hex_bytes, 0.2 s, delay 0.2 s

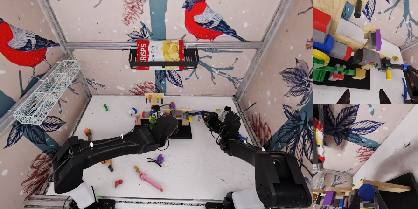R 239 622 529, -41 19 89, 41 91 -1, 18. L 53 592 455, 30 46 83, 84 -54 0, 38. Camera 802, -1 72 70, 100 2 0

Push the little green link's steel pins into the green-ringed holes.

800800800800800800F288495D96B78A47A38EC93E
